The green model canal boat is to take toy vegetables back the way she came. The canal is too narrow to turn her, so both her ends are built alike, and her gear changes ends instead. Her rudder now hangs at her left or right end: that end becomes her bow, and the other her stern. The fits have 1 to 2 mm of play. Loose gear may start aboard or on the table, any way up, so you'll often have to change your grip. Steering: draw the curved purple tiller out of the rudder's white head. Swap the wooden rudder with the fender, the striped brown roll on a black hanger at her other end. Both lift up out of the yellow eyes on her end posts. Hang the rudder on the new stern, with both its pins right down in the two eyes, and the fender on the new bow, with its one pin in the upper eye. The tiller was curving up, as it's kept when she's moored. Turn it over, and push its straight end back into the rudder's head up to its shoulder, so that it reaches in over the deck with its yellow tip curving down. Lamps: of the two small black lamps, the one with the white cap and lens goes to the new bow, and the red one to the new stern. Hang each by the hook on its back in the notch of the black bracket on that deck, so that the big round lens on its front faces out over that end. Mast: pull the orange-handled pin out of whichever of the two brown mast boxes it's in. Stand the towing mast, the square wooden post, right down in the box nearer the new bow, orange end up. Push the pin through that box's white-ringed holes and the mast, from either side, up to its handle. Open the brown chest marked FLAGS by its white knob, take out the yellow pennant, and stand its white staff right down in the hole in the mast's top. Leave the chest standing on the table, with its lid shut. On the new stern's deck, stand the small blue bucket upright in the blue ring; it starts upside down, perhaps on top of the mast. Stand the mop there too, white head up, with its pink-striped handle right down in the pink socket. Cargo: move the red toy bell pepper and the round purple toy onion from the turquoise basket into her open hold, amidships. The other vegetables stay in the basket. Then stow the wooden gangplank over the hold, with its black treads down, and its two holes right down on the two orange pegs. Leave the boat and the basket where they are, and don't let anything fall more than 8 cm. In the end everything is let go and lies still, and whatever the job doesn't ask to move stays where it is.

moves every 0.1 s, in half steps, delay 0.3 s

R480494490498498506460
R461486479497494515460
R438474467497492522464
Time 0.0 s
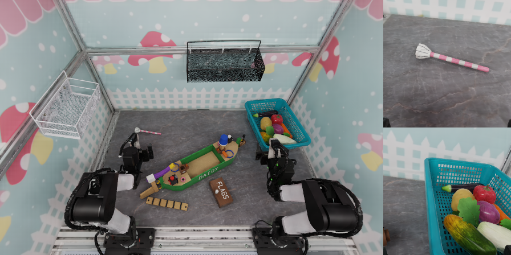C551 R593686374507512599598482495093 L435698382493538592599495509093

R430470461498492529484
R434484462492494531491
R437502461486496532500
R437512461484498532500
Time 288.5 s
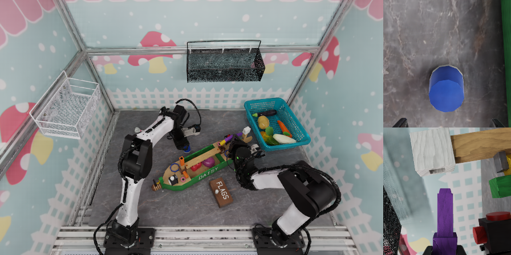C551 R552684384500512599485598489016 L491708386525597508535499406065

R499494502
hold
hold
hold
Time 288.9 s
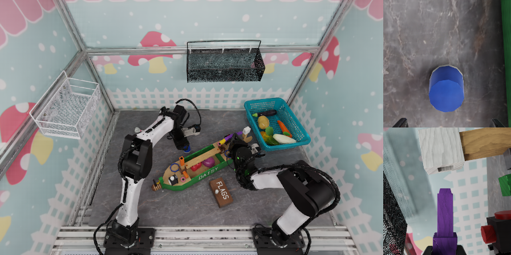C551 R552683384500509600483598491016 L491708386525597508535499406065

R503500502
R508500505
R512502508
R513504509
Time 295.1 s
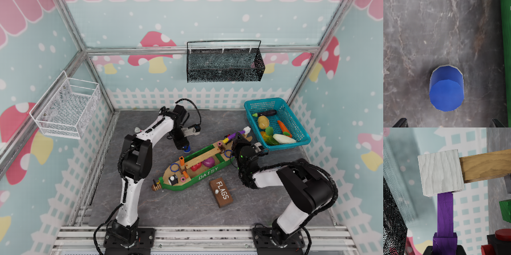C551 R556684386500508600483598492016 L491707386525596509535499406065

R503504502
R506500502
R506500502
R506500502
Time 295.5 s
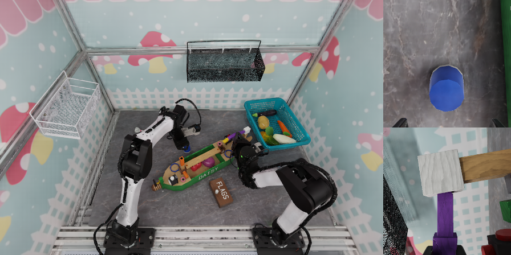C551 R556684386500508600483598492016 L491707386525596509535499406065

R506498502
R506500502
R504500501
hold
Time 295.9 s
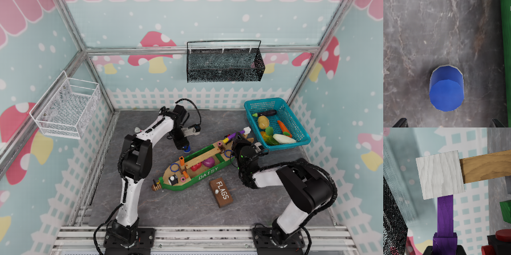C551 R556684387500508600483598492016 L491707386525596509535499406065

hold
hold
hold
R498502499507498486490
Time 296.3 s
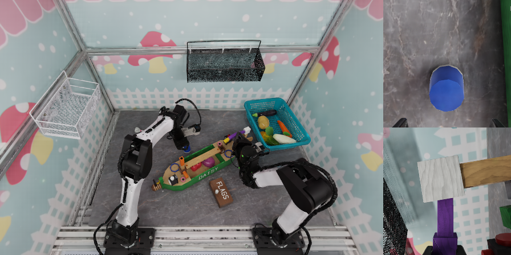C551 R557684387500508600484598492016 L491707386525596509535499406065

R501508498517498470490
R504510501518500469490
R507512500516500475490
R513502502514500483490
R517504504510500488490
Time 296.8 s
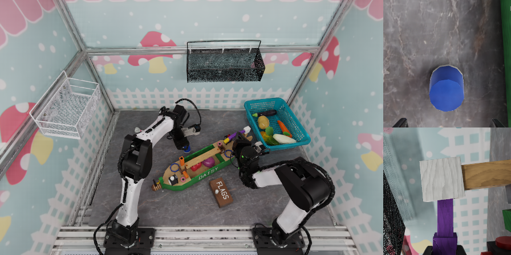C551 R557685387500505600494600495016 L491707386525596509535499406065

R519500508509500494490
R521500509507500497490
R516500505
R514500507
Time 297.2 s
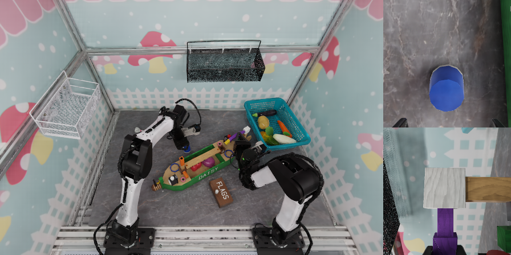C551 R559686388500501600501600499016 L491707386525596509535499406065

R512502508
R513502509
R515502510
R509502508
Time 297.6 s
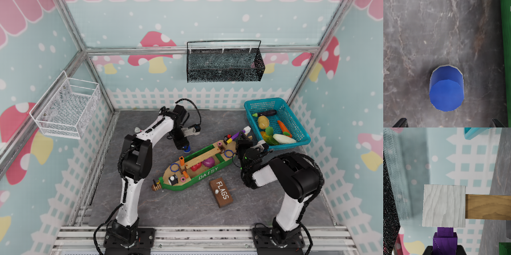C551 R562685389501500600502600500016 L491707386525596509535499406065

R507502504
R507502504
R507502504
R508502505
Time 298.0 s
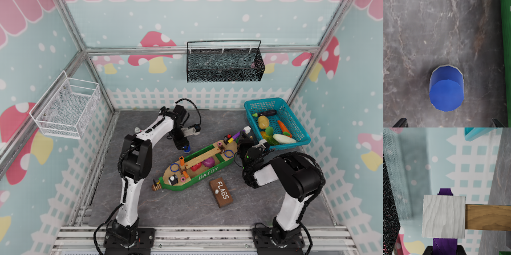C551 R563685390499500600502600500016 L491707386525596509535499406065

R508502505
R508502503
R508502503
R508502503
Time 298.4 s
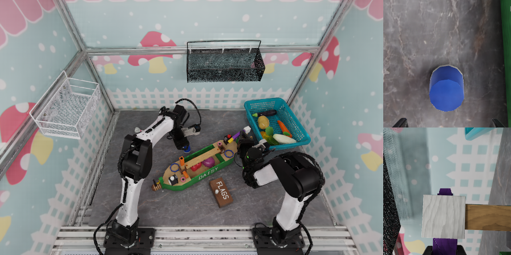C551 R563685390499499600502600501016 L491707386525596509535499406065

R508502503
R508502503
R508502503
R508502503
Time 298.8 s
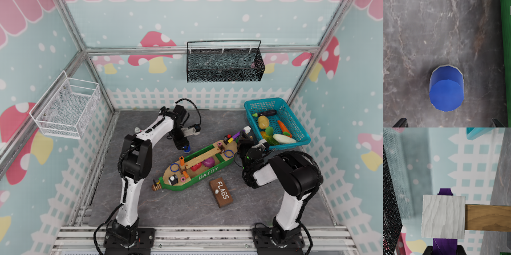C551 R563685390499498600502600502016 L491707386525596509535499406065

R508502503
R504500501500502500516 L509522504
R502496501500500500516 L517544506499500502500
R502496501500500500513 L521560509
R488498497 L521574509
R488500497 L513584509495498504500
R486500496 L509584508495498504500
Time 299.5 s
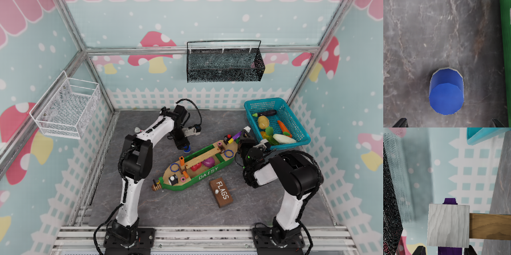C551 R565685391501498600502600502031 L492708386525596510535500406065

R484498480 L506564509
R482496465 L503546507
R483498453 L502536504
R482496448 L501534503
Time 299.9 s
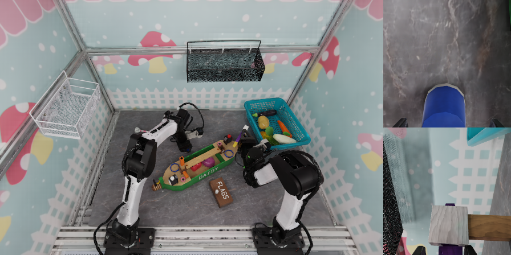C551 R565685391501498600502600502031 L494715387525596509534500406065

R477492451502494501500 L500534500
R478494457502492501500 L500534500495498504500
R479496463502494501500 L499532497
R480496465502494501500 L499520497
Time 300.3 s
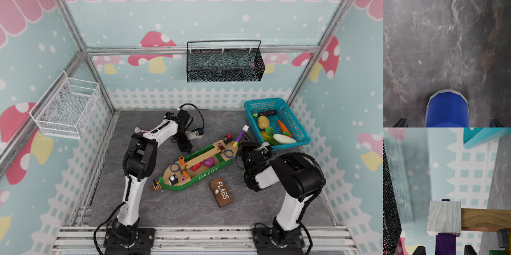C551 R566686386503499600502600501031 L495716388525596510534501406065

R477496469502492501500 L500506500
R480496468502492501500
R481496466502492501500
R479494470502492501500
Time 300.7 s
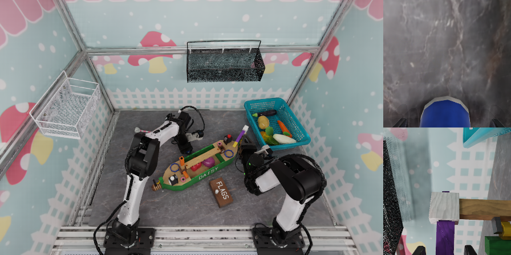C551 R565686383503499600502600501031 L495720387524597508535499406065

R478494476502492501500
R479494481502492501500
R480496482500492500500
R480498482498492499500
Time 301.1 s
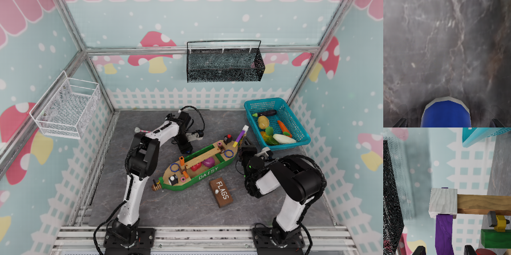C551 R565686381503498600502600502031 L495720387524597508535499406065

R480498482498492499500
R483500486498492499500
R491506492
R495508497
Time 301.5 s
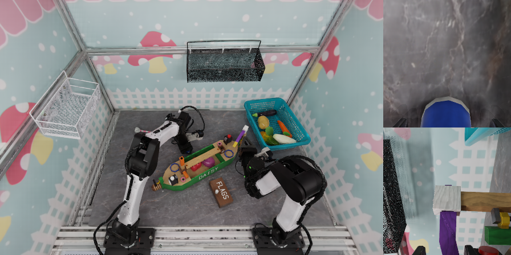C551 R564685380502497600501600503031 L495720387524597508535499406065

R496506499
R496504499
R497504501
R497502501
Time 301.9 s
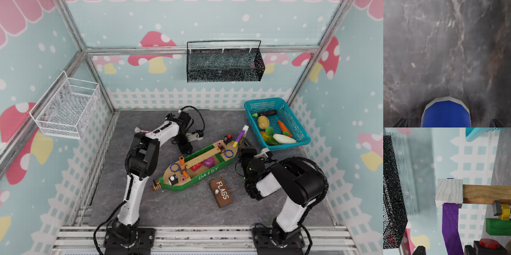C551 R563685379501497600501600503031 L495720387524597508535499406065

hold
L500498500500500500460
L500498500500500500460
L500498500500500500460
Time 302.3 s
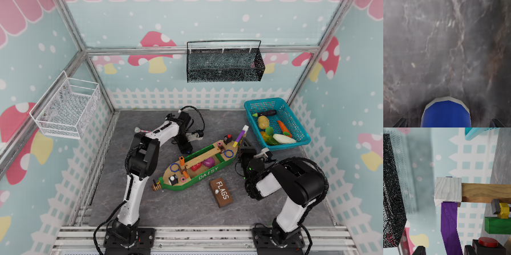C551 R563685379500498600501600502031 L495720387524597508535499406065

L500498500500500500461
L500500500500500500461
L500498500500500500461
hold
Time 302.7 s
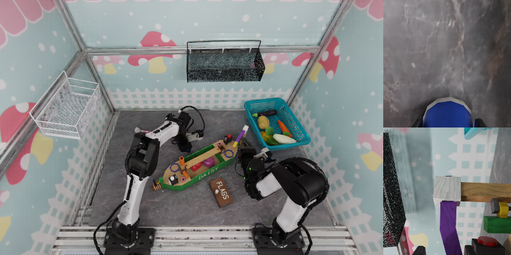C551 R563686379500498600502600502031 L495720387524597508535499406040

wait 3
R506480499501494503530 L500482500
R509460497502488504530 L500464500
R512428496505474508516 L506438502502500489490
R517418496502466511500 L512416503504500479490
R494436498498454511500 L523402498505498463490
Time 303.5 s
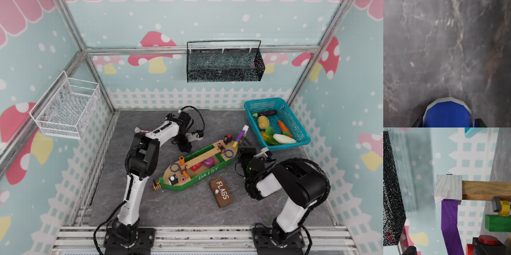C551 R562684378498497600501600503053 L495720387523597507535499406040

R466456501492444509500 L533382500509498449490
R439476506487436508500 L539374502512498441490
R433474504489434510500 L543378504513498437490
R431468500491436511500 L549386506513498437490
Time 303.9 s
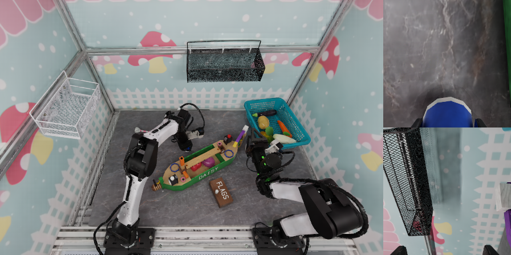C551 R567667377482489598495599510061 L497712386533594507535495406040

R429466499493436510500 L552386505512500434490
R427462498495436511500 L552380505513500432490
R431464500496438509500 L551374507516500432490
R431472503493440510500 L549368508519500431490
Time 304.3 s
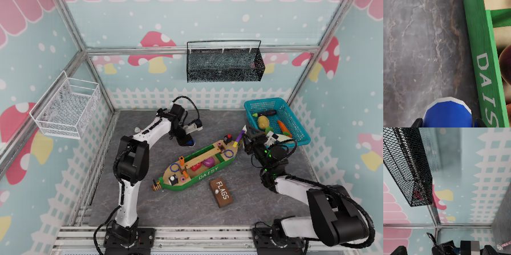C551 R558664378457492590491600504061 L501700385552585510536489407040

R434476502492442509500 L548364510520500429490
R441478500493446507500 L549360508520502429490
R448478499494448506500 L549356506520502429490
R455482499494454506500 L546354503521504430490
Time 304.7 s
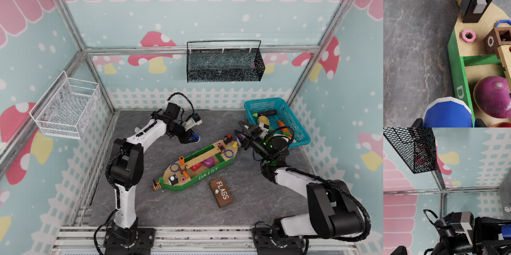C551 R548657378433490573487599501061 L507688385573567514535482408040

R460484500494458506500 L540352500523506432490
R466484501496464507500 L535354497525506435490
R467482503498468506500 L529358492525508440490
R481482504499478504500 L521378490525508454490
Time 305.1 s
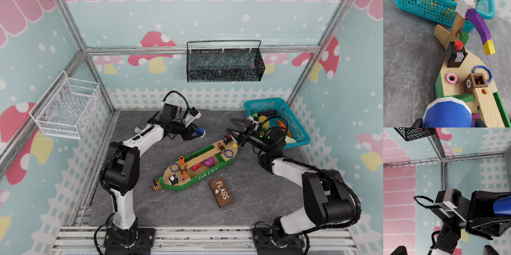C551 R539654377416490554485599495061 L513677385588545518532474409040

R478484507499484504500 L519384486525508459490
R473484509499488504500 L516392482524508463490
R475490512499492504500 L512404482522508469490
R474492514499494504500 L511408483523506472490
